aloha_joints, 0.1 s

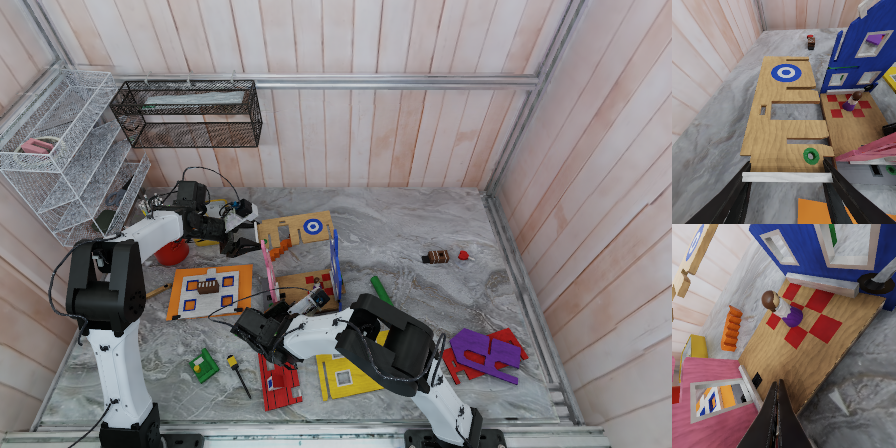R joints 65 122 73 -15 51 106, 306 36 39, 82 -9 -57, -50 -62 -61, 3. L joints -3 123 90 -31 54 63, 470 137 113, 22 -82 -52, -98 -20 -9, 68. Camera -124 -62 877, 64 -1 -77, -1 -100 0
[-0.053, 2.149, 1.579, -0.538, 0.942, 1.105, 0.73, 1.143, 2.129, 1.266, -0.268, 0.888, 1.856, 0.03]

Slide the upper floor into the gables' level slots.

[-0.047, 2.163, 1.525, -0.549, 0.994, 1.124, 0.60, 1.144, 2.164, 1.266, -0.298, 0.926, 1.860, 0.02]
